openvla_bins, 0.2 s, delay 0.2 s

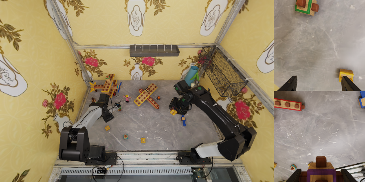R 246 125 747, -16 48 86, 83 53 -14, 53. L -221 186 872, -2 39 92, 57 76 -31, 64. Camera 882, -2 -65 -76

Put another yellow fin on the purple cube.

128 128 128 128 128 128 36 126 131 128 123 128 126 184
